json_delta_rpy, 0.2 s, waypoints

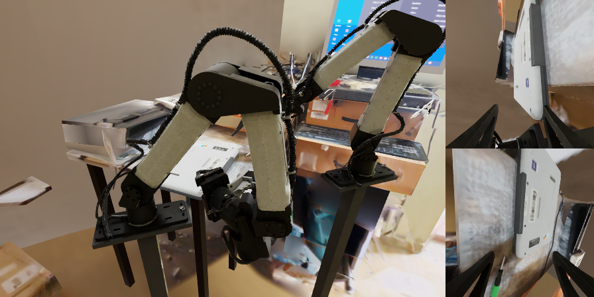R 179 -11 72, 17 68 -71, 43 60 67, 91. L 42 155 47, 96 19 -21, -17 -19 -97, 67. Camera -446 256 421, 84 -26 -48, -30 -96 0

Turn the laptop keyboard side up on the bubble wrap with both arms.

{"right": {"position": {"x": 1.0, "y": 21.3, "z": 17.0}, "rotation": {"roll": 16.4, "pitch": -8.1, "yaw": 1.2}}, "left": {"position": {"x": 13.5, "y": 3.2, "z": -28.7}, "rotation": {"roll": -4.0, "pitch": 2.3, "yaw": -0.6}, "grip": 0.72}}
